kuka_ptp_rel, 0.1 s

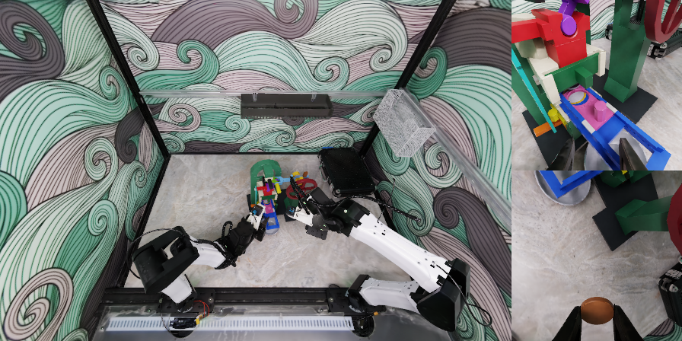R joints 41 72 64 -62 12 -31, 225 -152 170, 40 6 -91, 86 -35 36, 29. L joints -52 91 23 48 -18 -6, 284 26 106, 80 -52 -30, -54 -84 0, 40. Camera -126 57 887, 64 0 -76, 0 -100 0

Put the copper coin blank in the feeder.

R: PTP_REL {A1 -0.16, A2 0.10, A3 -0.06, A4 0.30, A5 -0.05, A6 -0.36}
R: GRIP(0.0)
L: PTP_REL {A1 0.33, A2 0.48, A3 0.00, A4 0.49, A5 0.47, A6 0.18}
L: GRIP(40.9)
